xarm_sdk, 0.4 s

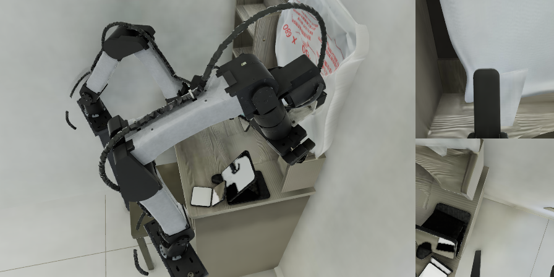R 278 -358 312, 47 -1 -88, -1 -100 1, 93. L 444 -57 133, 94 -34 -9, -34 -94 1, 17. Camera -105 -642 832, 36 56 -75, 84 -54 0
right.set_servo_cartesian([277.5, -358.5, 312.2, 179.5, -28.3, -0.6])
right.set_gripper_position(850)
left.set_servo_cartesian([443.7, -56.7, 132.9, 175.7, -85.0, -15.7])
left.set_gripper_position(153)

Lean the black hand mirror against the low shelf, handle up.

right.set_servo_cartesian([277.5, -358.4, 312.3, 179.5, -28.3, -0.6])
left.set_servo_cartesian([447.8, -55.8, 108.8, 188.5, -83.7, -28.4])
left.set_gripper_position(5)
